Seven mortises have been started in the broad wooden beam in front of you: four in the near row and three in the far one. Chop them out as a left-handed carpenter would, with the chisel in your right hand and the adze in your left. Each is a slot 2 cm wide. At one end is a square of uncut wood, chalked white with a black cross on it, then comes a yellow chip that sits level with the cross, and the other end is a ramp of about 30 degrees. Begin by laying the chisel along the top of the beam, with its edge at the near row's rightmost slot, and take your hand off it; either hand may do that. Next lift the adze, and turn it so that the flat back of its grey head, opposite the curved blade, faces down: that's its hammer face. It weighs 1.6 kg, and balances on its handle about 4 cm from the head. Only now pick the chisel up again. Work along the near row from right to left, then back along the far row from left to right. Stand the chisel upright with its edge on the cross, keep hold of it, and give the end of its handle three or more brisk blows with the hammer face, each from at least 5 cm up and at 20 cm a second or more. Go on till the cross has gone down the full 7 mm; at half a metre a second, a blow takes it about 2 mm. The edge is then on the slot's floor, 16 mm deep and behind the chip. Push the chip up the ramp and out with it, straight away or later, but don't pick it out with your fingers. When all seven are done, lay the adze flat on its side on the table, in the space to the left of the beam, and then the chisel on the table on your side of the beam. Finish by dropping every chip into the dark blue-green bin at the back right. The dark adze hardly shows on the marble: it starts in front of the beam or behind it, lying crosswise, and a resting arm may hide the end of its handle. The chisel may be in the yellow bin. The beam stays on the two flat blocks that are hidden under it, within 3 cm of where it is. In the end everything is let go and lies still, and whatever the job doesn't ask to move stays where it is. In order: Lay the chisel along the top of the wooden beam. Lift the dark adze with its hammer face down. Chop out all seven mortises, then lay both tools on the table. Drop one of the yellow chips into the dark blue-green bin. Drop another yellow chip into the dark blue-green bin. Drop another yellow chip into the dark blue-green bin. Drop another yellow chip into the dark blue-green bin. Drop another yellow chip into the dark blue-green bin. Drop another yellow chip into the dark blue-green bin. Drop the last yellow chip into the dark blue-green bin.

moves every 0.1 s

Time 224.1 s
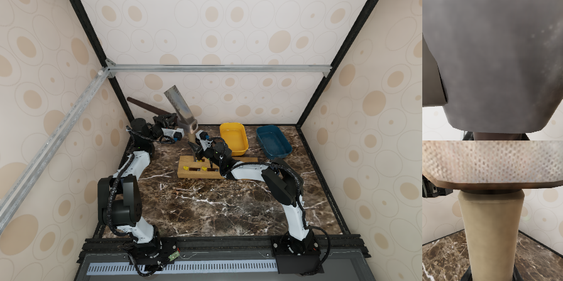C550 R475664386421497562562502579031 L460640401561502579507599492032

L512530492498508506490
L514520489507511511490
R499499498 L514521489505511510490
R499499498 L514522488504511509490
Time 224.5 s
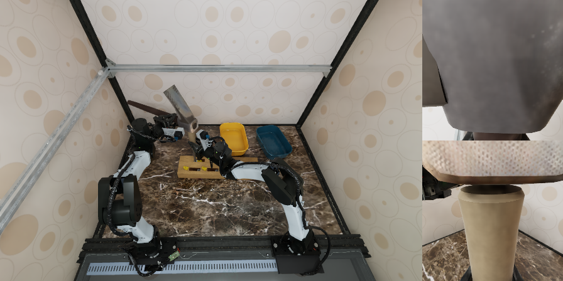C550 R476664386422497562562503578031 L460640402560502580507599491032

R499499498 L514523488503511509490
R499499498 L513523488503511509490
R499499498 L513523489503511509490
L514523489502511509490
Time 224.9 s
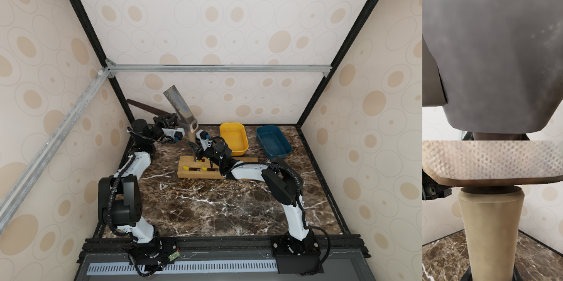C550 R476664386422497562562503578031 L460640401560500580506600496032

L513524490500511508490
L513525491498511508490
L512526492496510507490
L512527493495509506490
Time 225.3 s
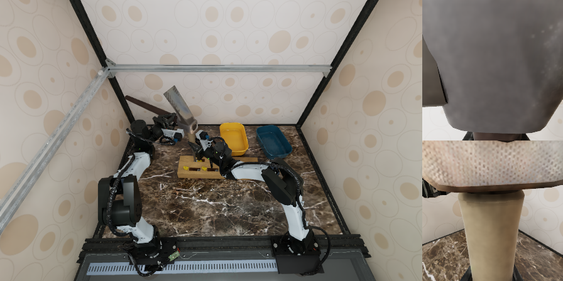C550 R475664385421497561561502579031 L460638401561497579504600500032

L512527494494509505490
L512527494494509505490
L512527495494508505490
L513527495494508505490
